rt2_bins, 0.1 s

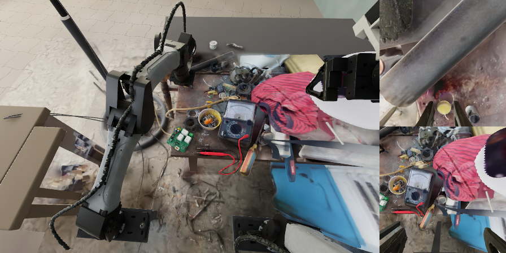R 279 -274 323, 49 0 -87, 1 -100 1, 93. L 561 58 14, 32 -6 -94, -19 -98 0, 25. Camera 61 -4 564, 45 5 -89, 6 -100 -2

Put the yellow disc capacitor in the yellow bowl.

0 128 128 128 128 128 128 0 128 128 128 128 128 128 198
